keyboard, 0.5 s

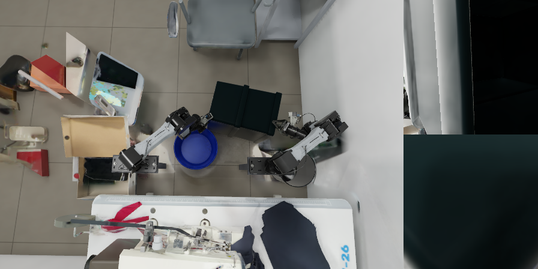R 35 1367 310, 66 64 39, 52 -2 -85, 22. L 458 1289 276, -73 48 50, 47 87 -16, 73. Camera 1705, 0 99 16, 100 0 0

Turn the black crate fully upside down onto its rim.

R> x6
